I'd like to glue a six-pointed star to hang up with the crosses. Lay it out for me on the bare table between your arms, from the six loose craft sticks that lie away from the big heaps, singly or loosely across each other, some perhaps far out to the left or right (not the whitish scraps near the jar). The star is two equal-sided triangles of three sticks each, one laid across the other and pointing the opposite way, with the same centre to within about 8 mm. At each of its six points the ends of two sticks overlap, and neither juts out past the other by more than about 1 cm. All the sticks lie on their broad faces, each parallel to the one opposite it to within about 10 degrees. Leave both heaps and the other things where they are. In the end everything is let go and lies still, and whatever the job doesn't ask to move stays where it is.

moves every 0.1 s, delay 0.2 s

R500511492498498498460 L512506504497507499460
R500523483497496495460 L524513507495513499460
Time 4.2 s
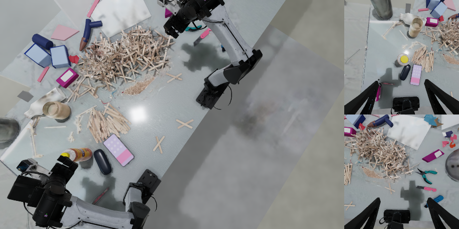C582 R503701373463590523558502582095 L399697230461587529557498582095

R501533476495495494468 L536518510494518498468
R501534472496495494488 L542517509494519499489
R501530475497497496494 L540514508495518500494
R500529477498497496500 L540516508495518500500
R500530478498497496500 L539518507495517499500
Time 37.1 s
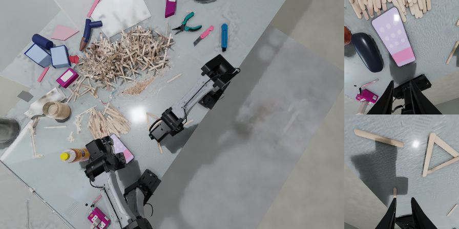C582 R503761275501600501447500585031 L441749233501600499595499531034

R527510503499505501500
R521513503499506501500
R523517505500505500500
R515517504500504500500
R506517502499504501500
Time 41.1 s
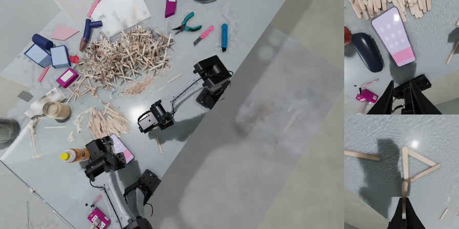C582 R490762282501600500451501587009 L441749233501600499595499531034

R467503510500494499500
R473504507500494500500
R478505506500495500500
R482503505500496500500
R485504503500496501500
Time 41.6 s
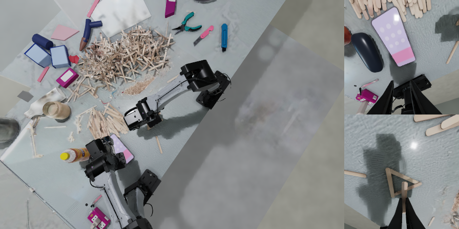C582 R477765285502600500448501585009 L441749233501600499595499531034

R490505502499497501500
R492506502499497501500
R493505502
R495507503
R496509503
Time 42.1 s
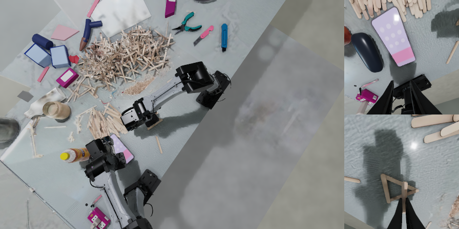C582 R474767285502600500445501584009 L441749233501600499595499531034

R498508504
R498508504
R498507504
R498505504
R499504505
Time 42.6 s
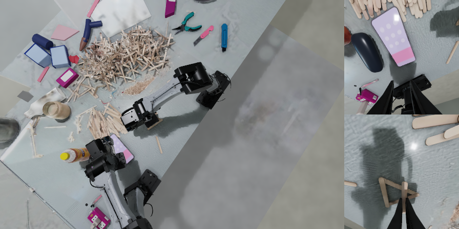C582 R473769285501600500445501583009 L441749233501600499595499531034

R499503505
R499502504
R499502504
R499502504
R499502504
R500501503
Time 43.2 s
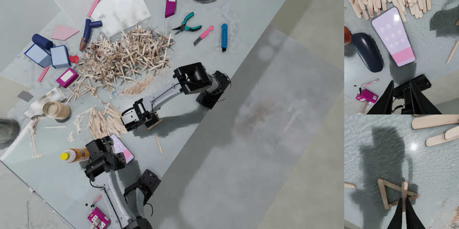C582 R473770285501600500445501583009 L441749233501600499595499531034

R500501501
hold
hold
R500500500500499500518
R501500500500500500518
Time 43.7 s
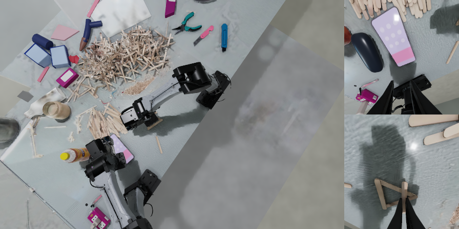C582 R473771286501600500444501583009 L441749233501600499595499531034

R500500500500500500512
hold
hold
hold
hold
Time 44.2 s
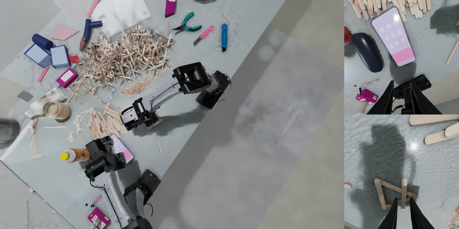C582 R473771286502600500444501583026 L441749233501600499595499531034

hold
R500493499 L512504506500499500500
R500488500 L525507511
R504482506500500500506 L536511516
R507477512500500501506 L538512516500496500500
R507474515 L531510515501493500500
R513473524 L530511516501492500500
R520477531 L532513516500492500500
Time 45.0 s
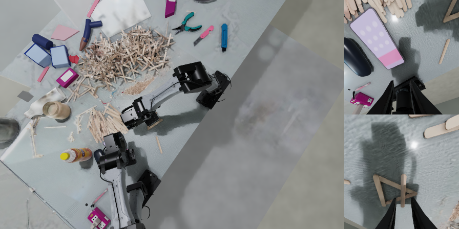C582 R474769288503600501444501583031 L452751237501600498597499525034

R524482534 L532514515500493500500
R525484536 L533515516500492500500
R524486536 L533515517500492500500
R523487534 L532515516500493500500
R523489534500498501500 L531515517501493500500
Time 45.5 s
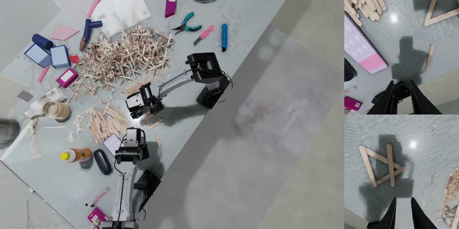C582 R481764301502600500446501584031 L465756243500600498596500527034

R523490535 L532515519502493500500
R523492534 L532515520502494499500
R523493534 L529516520502494499500
R524494534500497501500 L526515521503494499500
R523495533500497500500 L523515519503495499500
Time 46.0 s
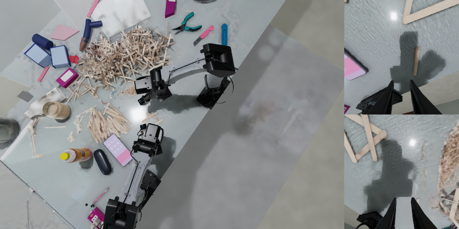C582 R490762315502600500447501585031 L478763247499600496596502528034

R524496534500496501500 L516514514503496499500
R523498532500496501500 L510513511503496499500
R522499529500495500500 L505512508503497499500
R515498520500495501500 L503511503
R511499516500495501500 L501512499
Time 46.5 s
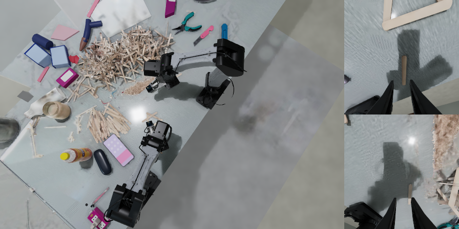C582 R499762330502600500449501586031 L484768251500600498595500532034

R511500513500495501500 L501511498
R510500513500496501500 L501511498
R507499511500497502500 L501510498
R505499509501497503500 L500509497
R504498508501498503500 L500509497
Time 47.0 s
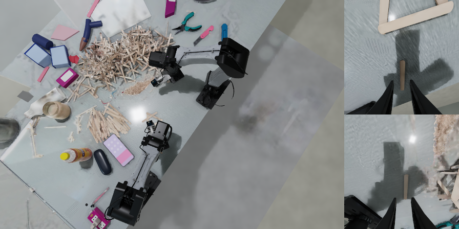C582 R504763337503600499447502585031 L485770252501600500595499532034

R502498505501498503500 L500508496
R500500503 L500509497
R499502501 L500509497
R499505500 L500511496
R499503500 L500509496
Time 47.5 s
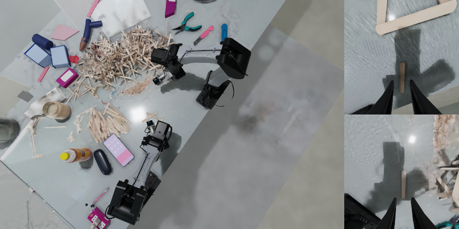C582 R505765339502600500446502584031 L485772253501600500595499532034

L500507496
L500506496
R499498500 L500505496
L500505496
L500505496
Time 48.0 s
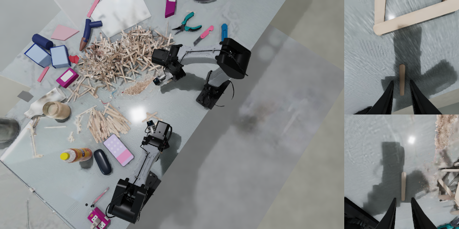C582 R505766339501600500446501584031 L485773253501600500595499532034

L499505496
L499504497
L499504497
L499504497
L499504497
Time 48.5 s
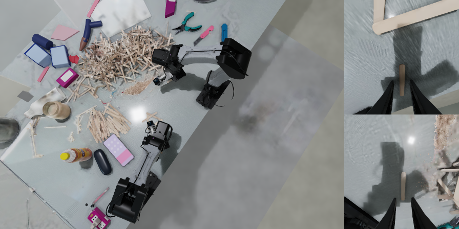C582 R505766339500600500446500584031 L485773252501600500594499533034

L499504497
R500509500 L500502498498500500482
R500517500 L500500500498500500482
R500517500 L501500501498500500481
R498512501 L501500502499500500490
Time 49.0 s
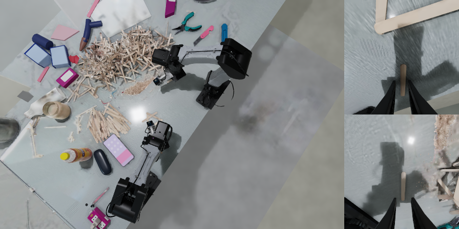C582 R505766339500600500446500584031 L484773252500600500594501533022

R495506501 L501494501
R495505501 L501488501
R497506501 L498479508499493499500
R499506500 L494471516500486499500
R499506500 L490471526501480499500
